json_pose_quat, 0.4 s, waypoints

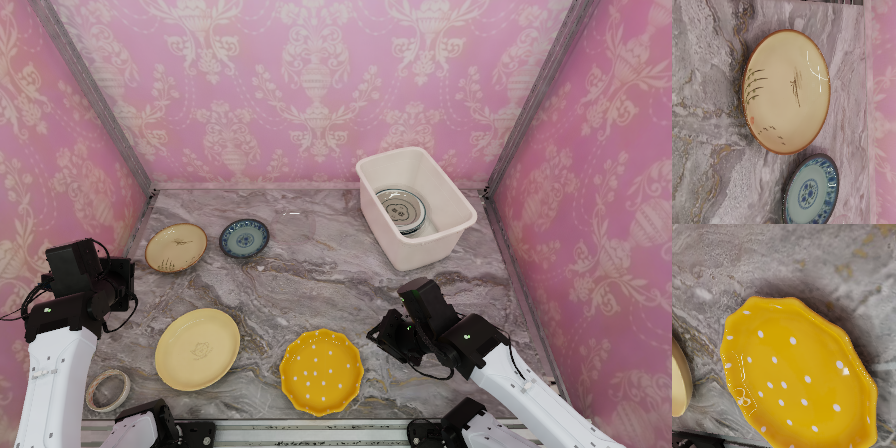R 165 -135 155, 26 53 -80, -34 -73 -60, 29. L 277 393 229, 69 22 -68, 71 -8 70, 29. Camera -109 -46 883, 62 0 -78, 0 -100 0
{"right": {"position": [0.165, -0.135, 0.155], "rotation": [0.305, -0.927, 0.207, -0.074], "gripper": 0.029}, "left": {"position": [0.277, 0.393, 0.229], "rotation": [0.184, 0.646, 0.652, 0.351], "gripper": 0.029}}

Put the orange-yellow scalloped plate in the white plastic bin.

{"right": {"position": [0.109, -0.117, 0.097], "rotation": [0.323, -0.934, 0.146, -0.048], "gripper": 0.030}}
